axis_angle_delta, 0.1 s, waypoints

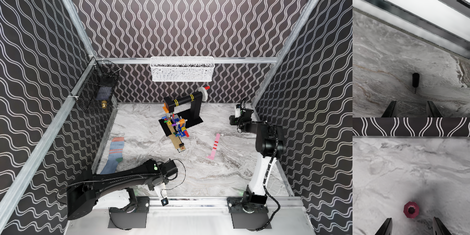R 560 -360 46, 79 2 -61, 2 -100 0, 46. L 99 159 64, 13 2 -99, -41 91 -3, 34. Camera -125 62 900, 63 0 -78, 0 -100 0

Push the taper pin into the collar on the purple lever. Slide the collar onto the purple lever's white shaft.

right position: 0.0 0.0 0.1; rotation: -0.59 0.19 -0.78 0.4; gripper: 4.6
left position: -0.2 0.5 -0.2; rotation: 0.92 0.31 0.25 1.9; gripper: 3.5
